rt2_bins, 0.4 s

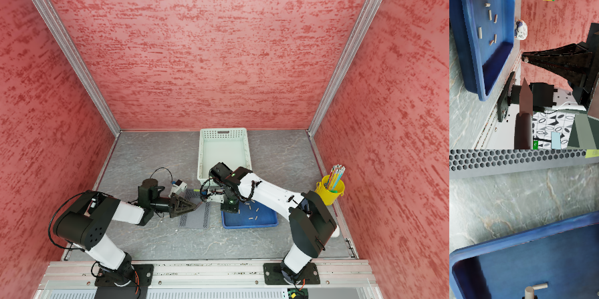R 229 -74 93, 9 12 -99, 99 -14 7, 4. L 218 65 103, -5 -99 -14, 2 -14 99, 10. Camera -133 -58 888, 64 -1 -77, -1 -100 0

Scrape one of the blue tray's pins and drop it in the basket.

0 124 165 147 147 124 95 255 128 128 128 128 128 128 255
